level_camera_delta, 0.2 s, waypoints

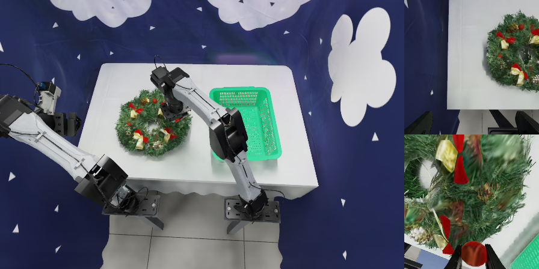R -99 821 494, -6 100 4, 90 4 44, 26. L -424 647 376, 4 83 55, 100 -1 -5, 92. Camera 953, 0 89 46, 100 -1 0

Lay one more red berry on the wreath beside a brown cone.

R497509505500500500474 L500500500
